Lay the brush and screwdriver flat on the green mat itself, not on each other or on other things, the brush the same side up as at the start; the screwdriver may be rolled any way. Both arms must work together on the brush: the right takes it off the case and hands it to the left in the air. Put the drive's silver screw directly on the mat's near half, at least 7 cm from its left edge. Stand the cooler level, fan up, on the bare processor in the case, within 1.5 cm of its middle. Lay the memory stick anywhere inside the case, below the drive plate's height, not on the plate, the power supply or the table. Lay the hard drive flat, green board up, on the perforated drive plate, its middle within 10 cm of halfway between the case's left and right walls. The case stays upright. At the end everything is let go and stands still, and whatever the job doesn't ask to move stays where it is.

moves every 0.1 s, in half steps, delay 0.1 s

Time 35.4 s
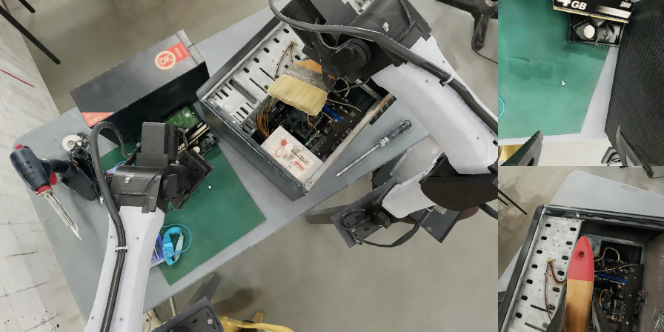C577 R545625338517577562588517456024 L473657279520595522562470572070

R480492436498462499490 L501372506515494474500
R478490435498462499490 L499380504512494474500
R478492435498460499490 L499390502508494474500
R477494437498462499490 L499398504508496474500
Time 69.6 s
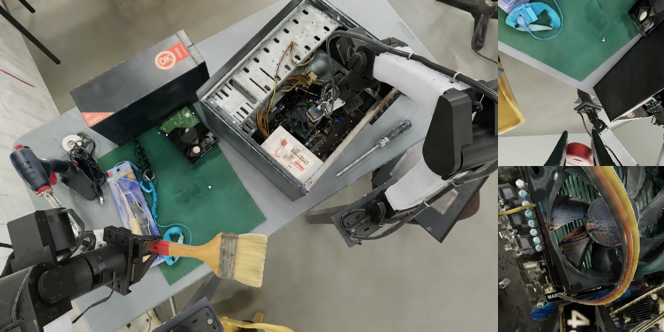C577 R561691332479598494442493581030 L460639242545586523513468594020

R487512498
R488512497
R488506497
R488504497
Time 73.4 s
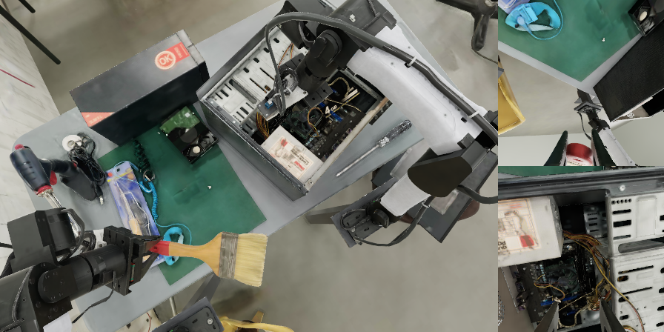C577 R526646318478597497438488578038 L460639242545586523513468594020

R417462455507502504500
R439466465504502505500
R438472466504504505500
R431474464505504503500
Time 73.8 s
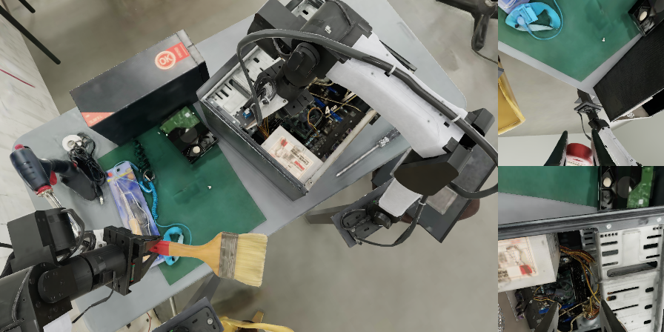C577 R516643313478597499438487577038 L460639242545586523513468594020

R414474453507502504500
R437478461504502505500
R441482466504504505500
R432484465506504506500
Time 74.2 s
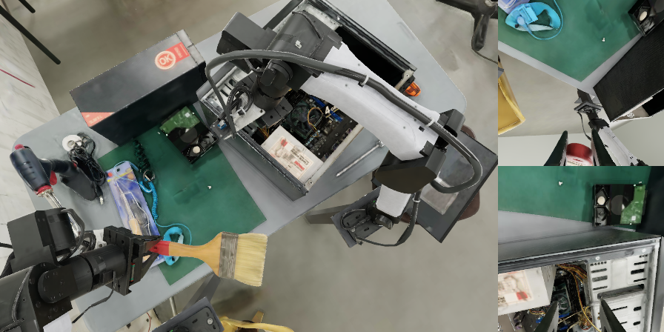C577 R505642308478598500437486577038 L460639242545586523513468594020

R414488455506502506500
R437490461
R440500467506502506500
R436504470508502510500
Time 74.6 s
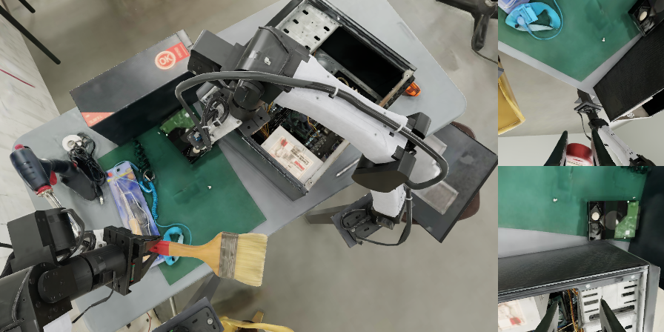C577 R495644304479598501437486576038 L460639242545586523513468594020

R420512461507500512500
R437504468505500511500
R443516474504502508500
R441524480504502508500
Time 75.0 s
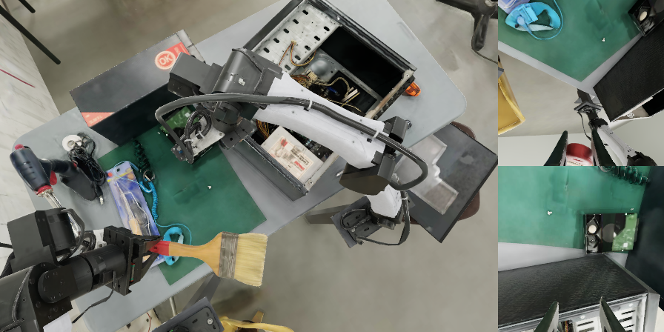C577 R486649301477597503437483576038 L460639242545586523513468594020

R433540477504500505500
R451532477
R456536483
R459536490506500506500
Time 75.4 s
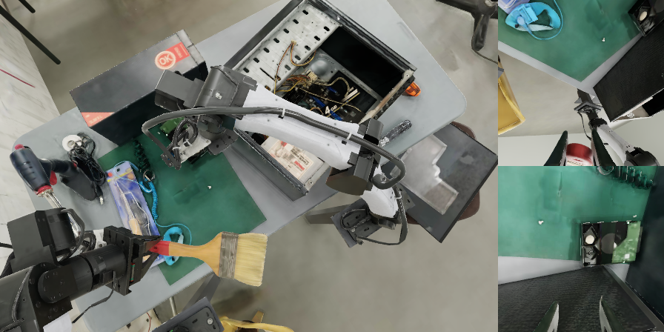C577 R479658300477597504437482576038 L460639242545586523513468594020

R464556488
R478546483
R484556485502496497500
R484560487
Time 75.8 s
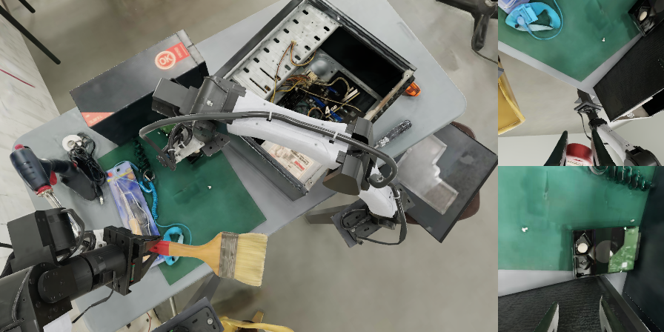C577 R475667302476597506437480576038 L460639242545586523513468594020

R486562488
R492546487
R491534489503496502500
R493530488
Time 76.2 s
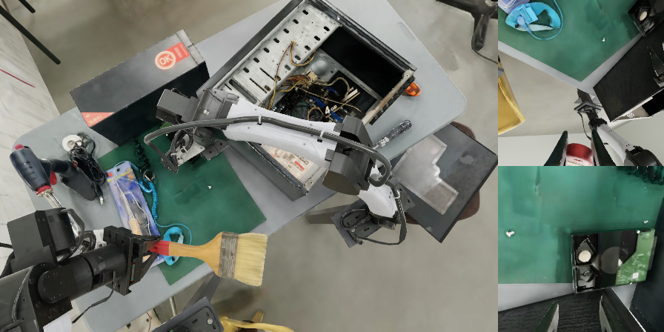C577 R474678302477597506437481576038 L460639242545586523513468594020

R495524489
R493514488503496502500
R491508489503496502500
R491506489503496502500
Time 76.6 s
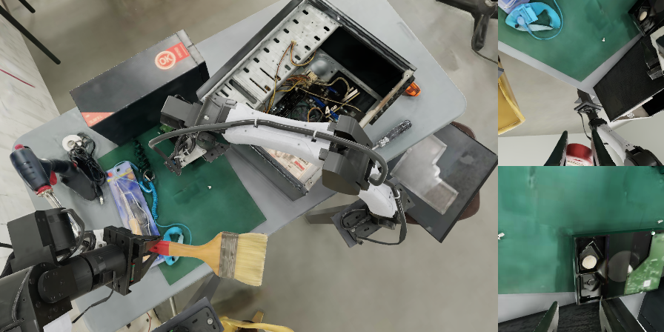C577 R474683303478597506437481576038 L460639242545586523513468594020

R491506489502496504500
R493512488503494502500
R493510488503494502500
R492500490502494504500
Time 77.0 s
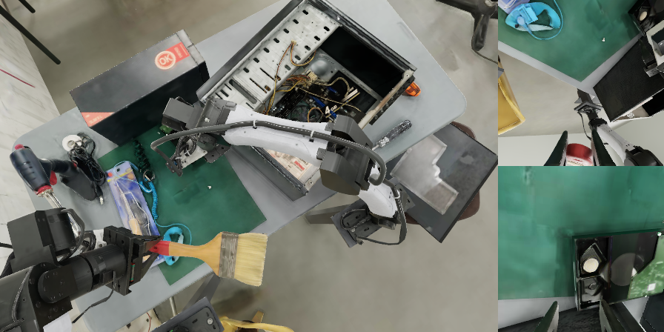C577 R474686303477597507437480575038 L460639242545586523513468594020

R491494489
R490490486
R490488486
R490490486
R490488486
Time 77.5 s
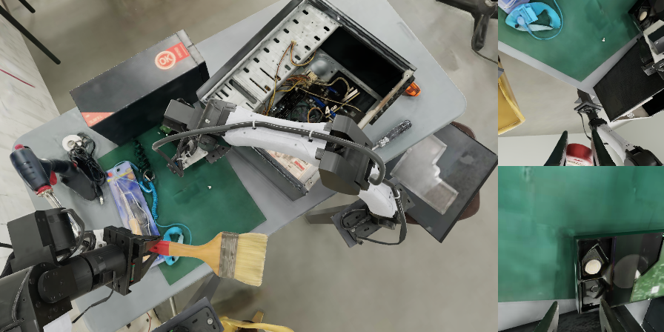C577 R474687303477597507437480575038 L460639242545586523513468594020

R492488490
R492488490
R494488491
R494488491
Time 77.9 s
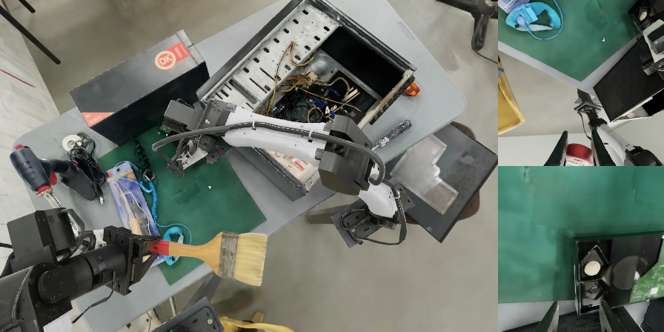C577 R474687302477597507436480574038 L460639242545586523513468594020

R496488495
R497488498
R497488501
R497490501
R497490501
R497490501
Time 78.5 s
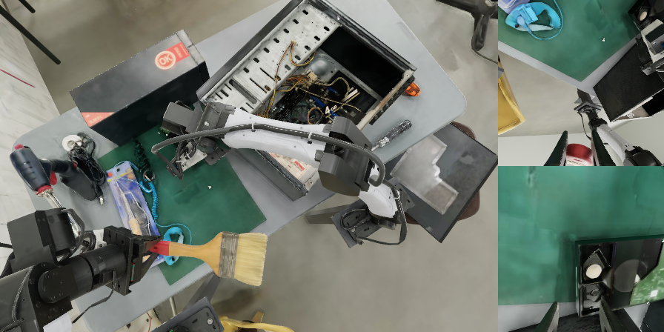C577 R474686302477597507436479574038 L460639242545586523513468594020

R497492501
R498494499
R500498500
hold
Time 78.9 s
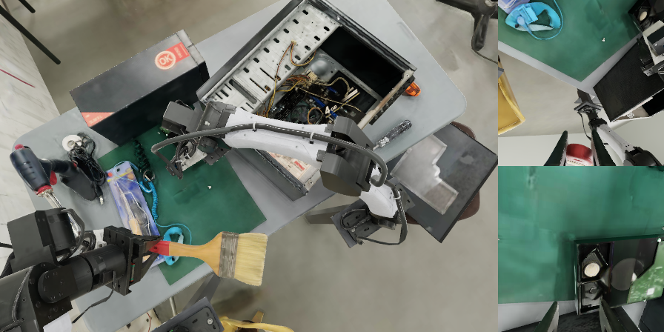C577 R473685302476597507436478574038 L460639242545586523513468594020

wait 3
R496512495500502500500
R491522492
R495534489499504497500
R501546491499506494500
R505554496497506493500
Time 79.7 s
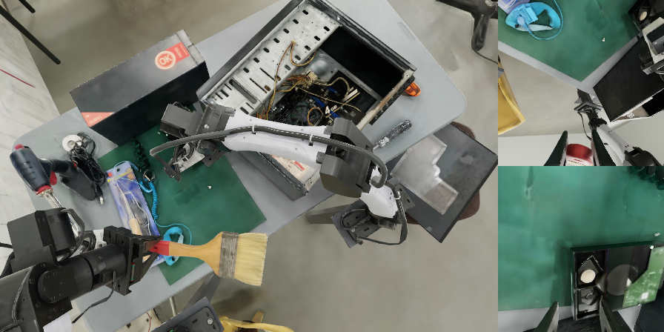C577 R471686300472596508436475573038 L460639242545586523513468594020

R508562498498508492500
R509562501497506491500
R509562501498506489500
R509560501498506489500
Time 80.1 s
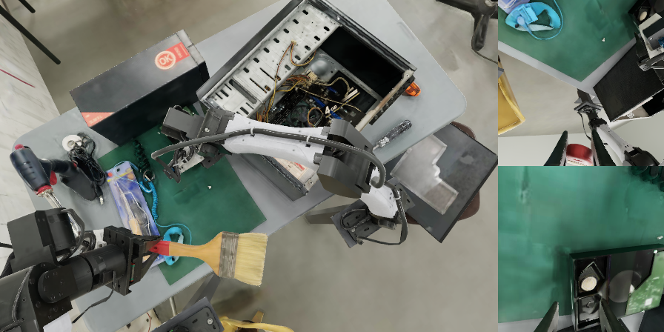C577 R470688300470595509437474573038 L460639242545586523513468594020

R512562501497506486500
R514564500496506485500
R513562499497504486500
R512558501497504486500
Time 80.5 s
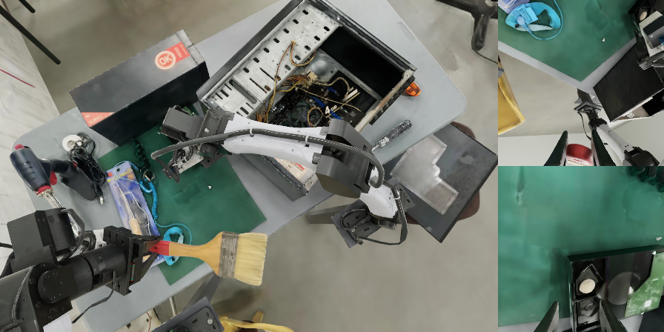C577 R469689301471595509437474574038 L460639242545586523513468594020

R512556501497504486500
R512554501497504486462
R512552501496504488462
R509540501498504489488
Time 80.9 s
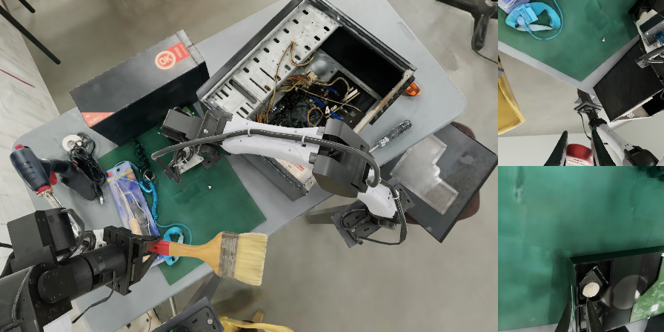C577 R470692300473596508437477574000 L460639242545586523513468594020

R506524502499504494500
R506524502499504494500
R506524502499502494500
R507524500499502494500
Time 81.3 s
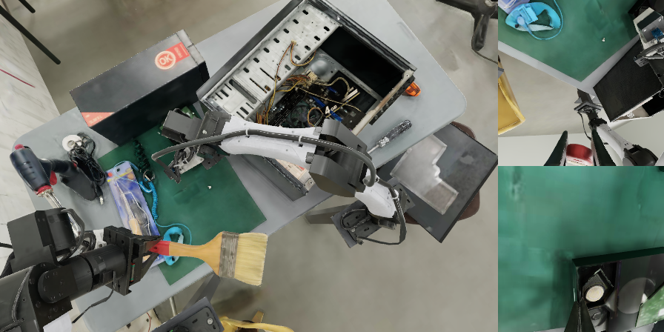C577 R470692300473596508438477575000 L460639242545586523513468594020

R507524500
R507524500
R506524499
R506524499
R506524499
R506514499
R504504501
R507488500
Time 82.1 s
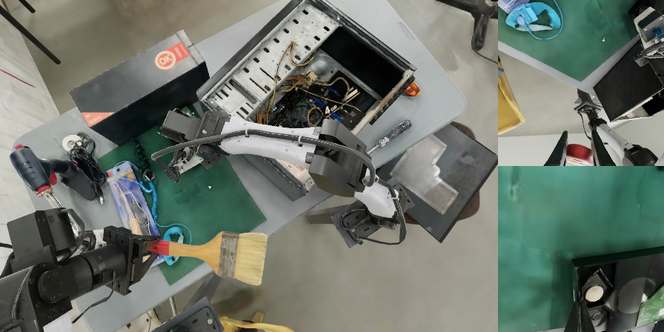C577 R470692300474596508438477575000 L460639242545586523513468594020

R508470498
R508448498
R502426501
R489426505505500511500
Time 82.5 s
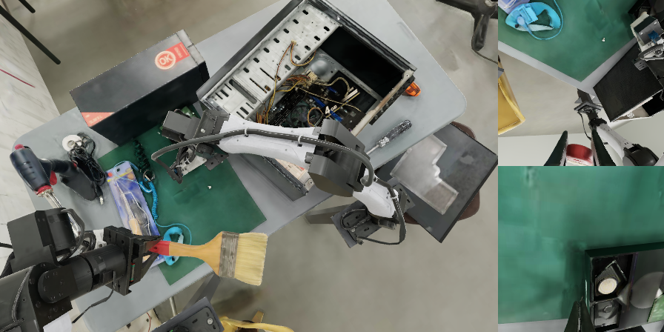C577 R474691299481598506437483576000 L460639242545586523513468594020

R485438504504500512500
R488446504504500512500
R486446503504498512500
R488448504504498512500
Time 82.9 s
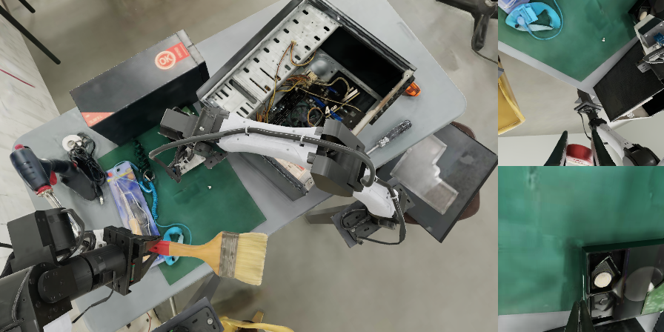C577 R474690300481598506437483576000 L460639242545586523513468594020

R486448503504498512500
R489452502504498512500
R491456503503498509500
R494466501502498508500
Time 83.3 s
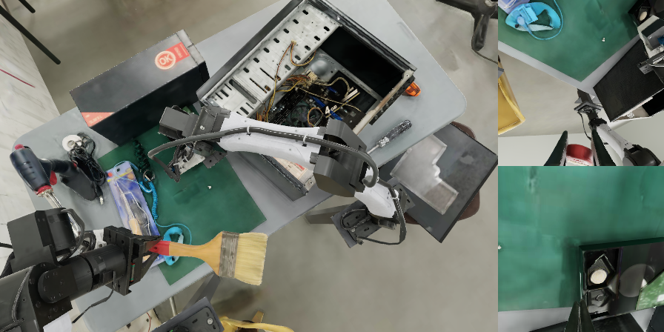C577 R473686300478597507438480576000 L460639242545586523513468594020

R496484499
hold
R501508498
R501510498
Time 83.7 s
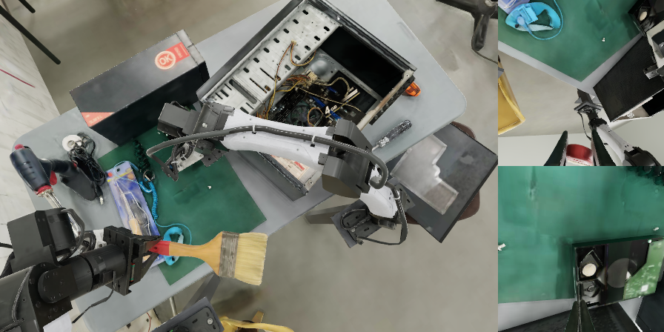C577 R472683300476597508438478575000 L460639242545586523513468594020

R501508498
R501508498
R501508498
R501508498
R503508499
R503508499
R503508499
R503508499
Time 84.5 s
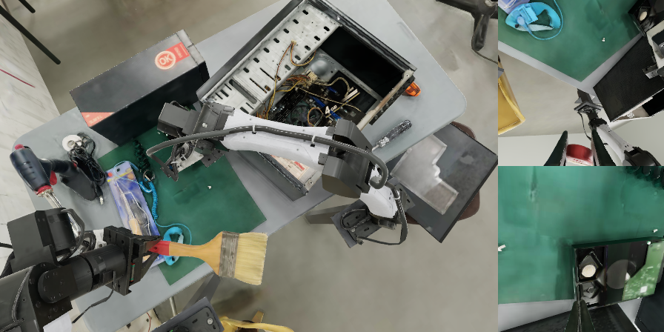C577 R472683300475597508437478575000 L460639242545586523513468594020

R503508499
R504508501
R504508501
R503506499
R502504501
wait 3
R499514502501500498538
R499528502501500498538
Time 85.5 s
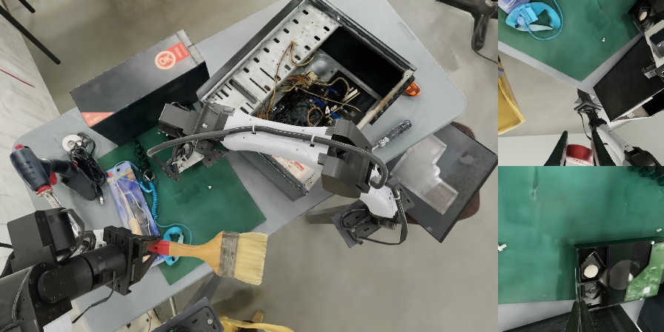C577 R472683300475597508437478575016 L460639242545586523513468594020

R500540500501500498521
R504548501
R506536499
R503534499
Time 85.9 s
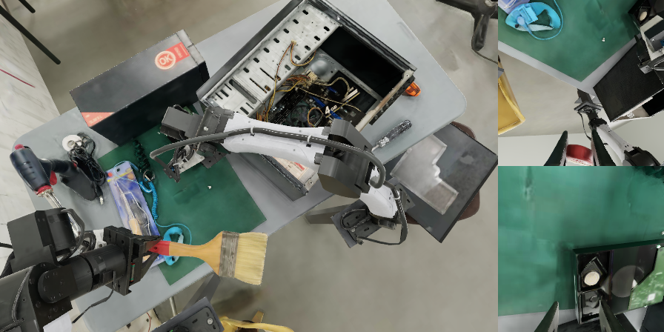C577 R472688300474596508438477575037 L460639242545586523513468594020

R502534501
R503540499
R506538499499500494500
R504538501499500494500
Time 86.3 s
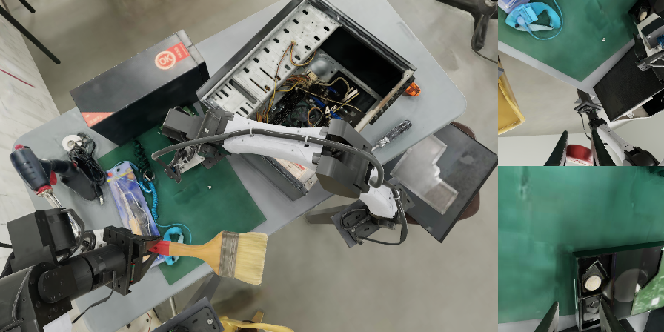C577 R471690300474596508438477575037 L460639242545586523513468594020

R502536501499500494500
R502534501499500494500
R503534499499500494500
R503530499
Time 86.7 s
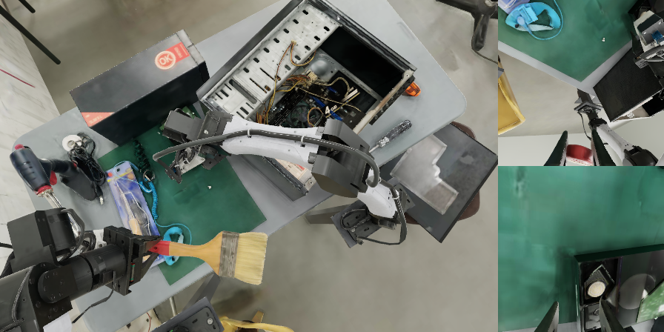C577 R471692300474596508438477575037 L460639242545586523513468594020

R503526499499500494500
R502524501499500494500
R502522501
R500518500
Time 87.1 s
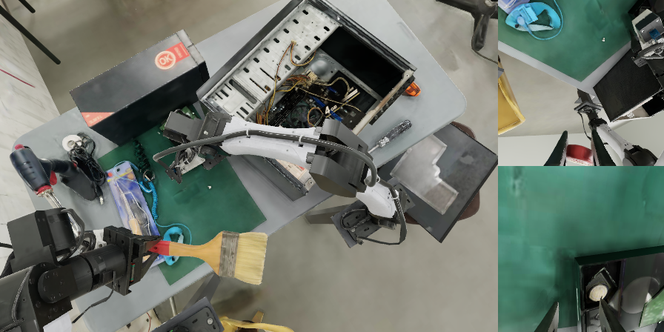C577 R471694300474596508438477575037 L460639242545586523513468594020

R500516500
R500514500
R500516500
R499512502
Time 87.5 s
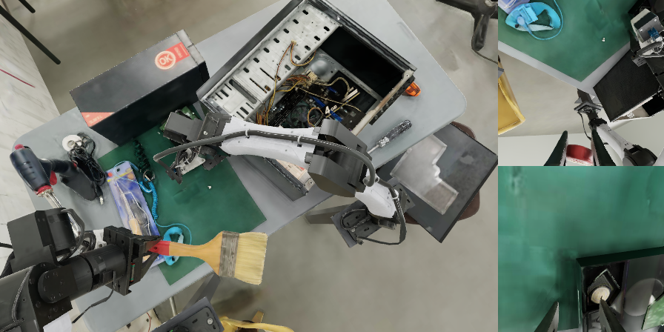C577 R471695300475597508438478575037 L460639242545586523513468594020

R499506502
R499506502
R499506502
R500506500
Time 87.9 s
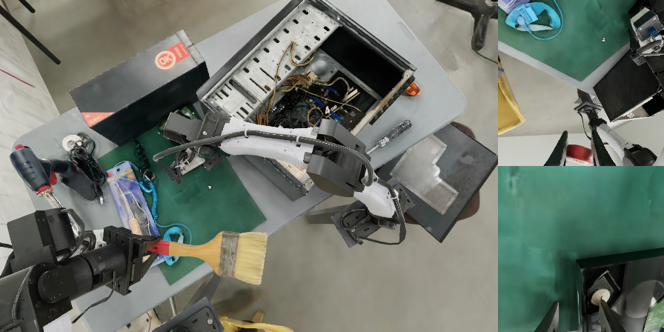C577 R471695300475596508438478575037 L460639242545586523513468594020

R503506499
R504506501
R503506499
R503508499499500497462
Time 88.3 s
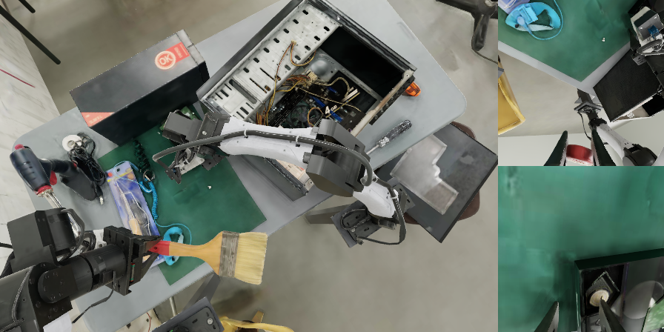C577 R470695300475596508438478575037 L460639242545586523513468594020

R502510501499500497462
R507514497498500496488
R508518498
R508518498
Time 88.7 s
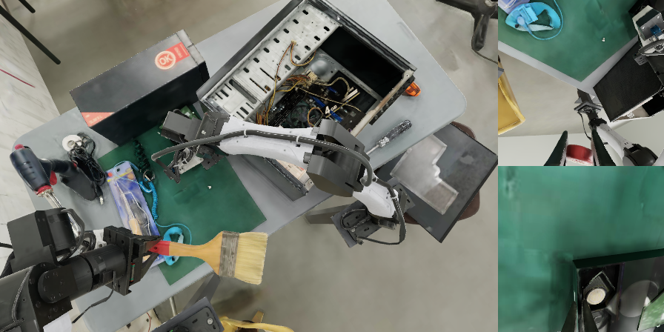C577 R470694301474596508438477575004 L460639242545586523513468594020

R508518498
R508518498
R508518498
R508518498
R508518498
R508518498
R508518498
R508518498
R508518498
R508518498
R508518498
R508510498
R511500498
R511482498
R511464498
R512440496
R507418497
R493420503503502509496
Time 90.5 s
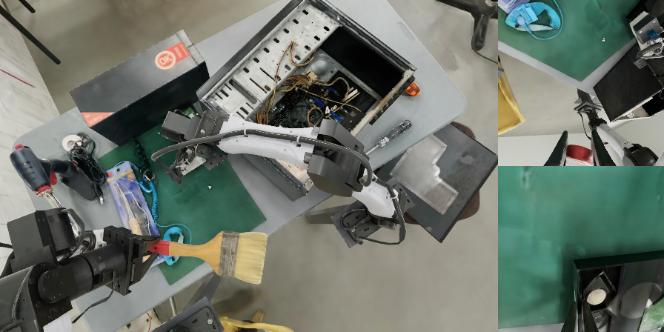C577 R474693299482598505436484575004 L460639242545586523513468594020

R483426508506502516496
R478430512508502517496
R481432511508502517496
R480432513508502517496
R480432513509502516496
R480432513509502516496
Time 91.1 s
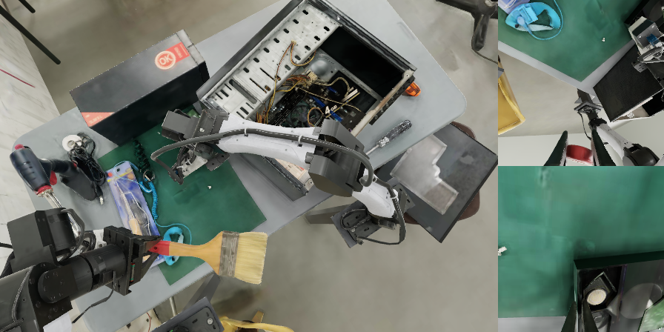C577 R475692298483599503435486575004 L460639242545586523513468594020

R480436513508502517496
R483444511507502514496
R487454508507502512496
R490468508506502509496
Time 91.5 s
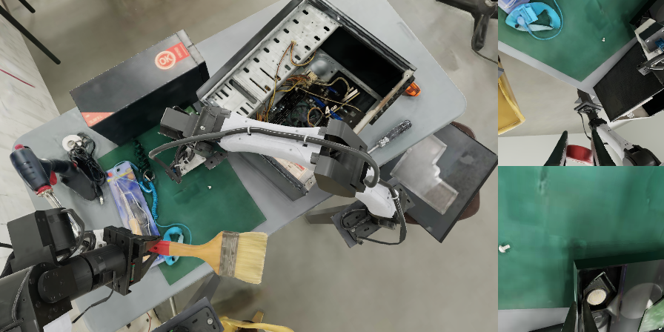C577 R473686299478597506436482575004 L460639242545586523513468594020

R495486504
hold
R500506500
R501506498
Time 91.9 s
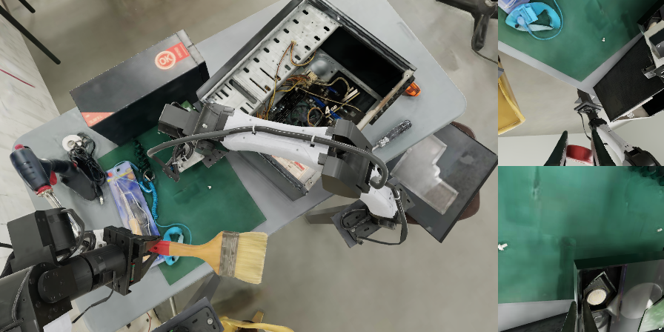C577 R472683300476597508437478575004 L460639242545586523513468594020

R499506497
R501506498
R501506498
R501506498
R501506498
R501506498
R501506498
R501506498
R501506498
R501506498
R500482493
R497458486
R492436476
R481426471
R484424466
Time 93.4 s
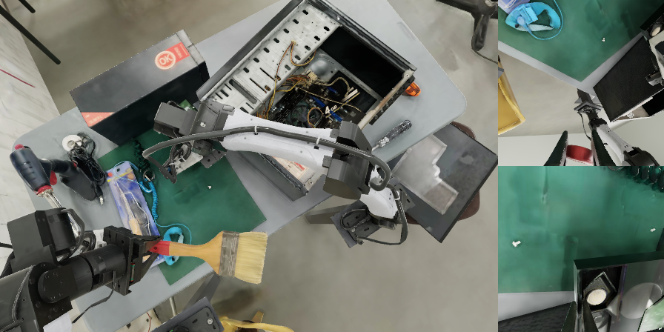C577 R472674297477597507437479575004 L460639242545586523513468594020

R487426465
R489452476
R491460482499502504496
R499468483499502504496
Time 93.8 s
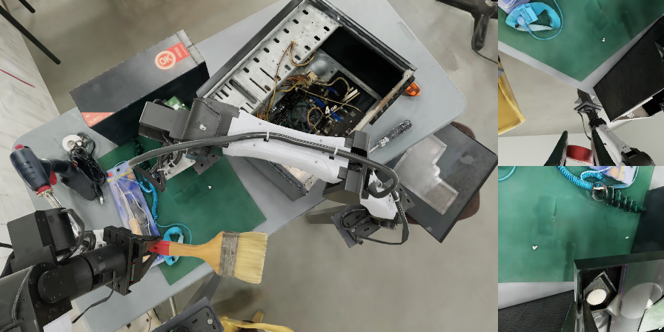C577 R470659292471595508437475574004 L460639242545586523513468594020

R505456477501502506496
R502460482501502506496
R508432488500512514496
R515410496500524522496
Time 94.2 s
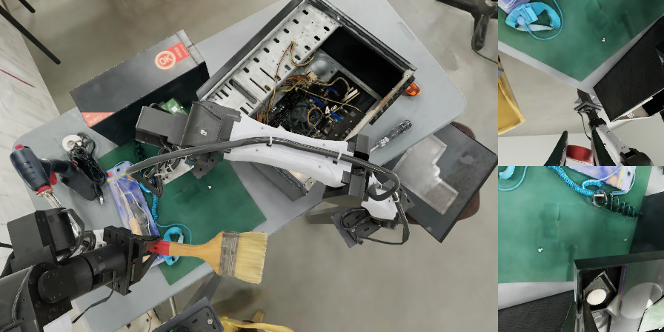C577 R470656289471595508438475575004 L460639242545586523513468594020

R520412499498526521496
R531406508498534521496
R539416514495540518496
R549428530493548514496
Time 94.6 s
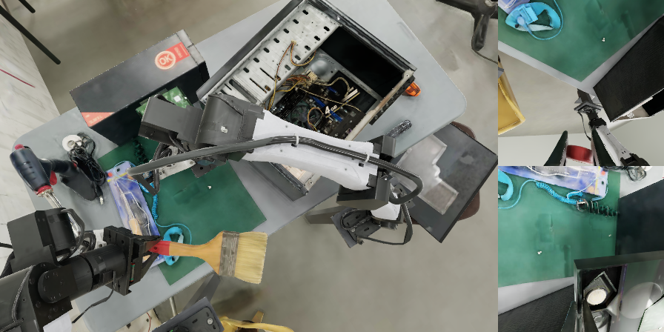C577 R473642289461591512453469583004 L460639242545586523513468594020

R558434543491552511496
R547458538494538506496
R547466555494542506496 L502518523498510506490
R552464563496544507496 L501538546495520511490
